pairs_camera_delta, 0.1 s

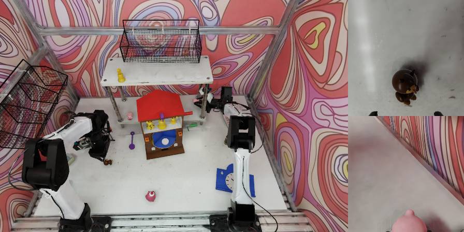R 136 -84 1077, -86 -13 50, 43 -71 55, 25. L -337 189 877, -1 73 68, -2 -68 73, 44. Camera 873, -1 -63 -78

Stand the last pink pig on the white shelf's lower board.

R: position x=+1 y=+0 z=+1 rotation rx=-0.4 ry=+0.1 rz=+0.0 grip=-5 | L: position x=+0 y=+0 z=+0 grip=+1
